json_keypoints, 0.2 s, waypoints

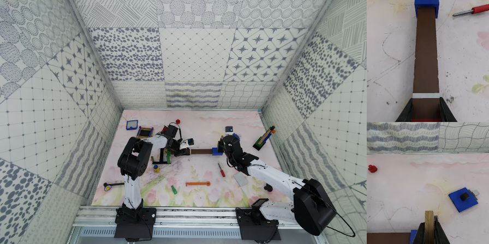R 363 -163 167, 86 4 -51, 3 -100 -2, 11. L 349 40 39, 1 -72 -70, -100 -3 1, 30. Camera -95 65 906, 62 1 -78, 1 -100 0
{"right": {"points": [260.4, -167.0, 229.1, 362.8, -147.1, 167.7, 363.7, -177.9, 167.1]}, "left": {"points": [348.1, 126.0, 122.9, 324.4, 39.4, 39.6, 374.2, 40.7, 38.9]}}

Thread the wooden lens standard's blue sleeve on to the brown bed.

{"right": {"points": [260.5, -161.2, 227.8, 362.8, -147.7, 165.8, 363.3, -167.7, 165.5]}, "left": {"points": [347.8, 126.0, 122.9, 338.4, 40.1, 39.0, 358.4, 40.5, 38.8]}}
